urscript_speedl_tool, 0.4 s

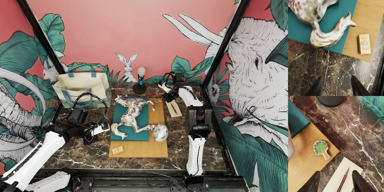R 161 786 646, -31 85 42, 69 -10 71, 54. L -239 749 339, 43 86 26, 28 15 -95, 48. Camera 900, 0 77 64, 100 -1 0

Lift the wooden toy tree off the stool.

speedl(in_tool([0.029, -0.007, 0.028, 0.19, -0.10, -0.17]), a=5) # right
rq_move(111) # right
speedl(in_tool([-0.004, 0.088, 0.051, -0.15, 0.14, -0.07]), a=5) # left
rq_move(126) # left
